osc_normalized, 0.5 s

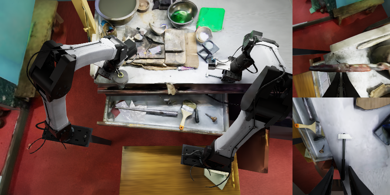R 383 -358 40, -2 11 -99, 99 -10 -3, 36. L 312 213 38, 4 50 -86, 99 -15 -4, 7. Camera -16 -50 792, 29 5 -95, 17 -99 0

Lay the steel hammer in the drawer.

[-0.001, 0.007, -0.110, -0.008, -0.003, -0.002, 0.25, 0.009, 0.017, -0.085, 0.001, 0.002, 0.006, 0.83]
